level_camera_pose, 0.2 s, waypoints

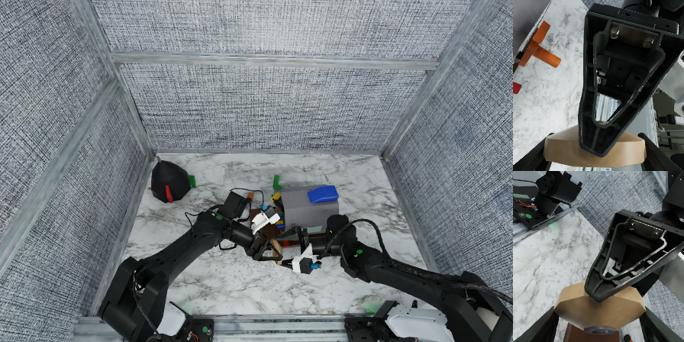R 89 720 279, -97 24 -1, -18 -71 68, 76. L 73 721 277, 87 44 -24, 18 -73 -66, 76. Camera 900, 2 78 63, 100 -3 0
R522680320403524499482429568076 L518680319587544476518427434076

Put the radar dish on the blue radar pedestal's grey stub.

R522680320403524499482429568034 L519680319586544476518429432035
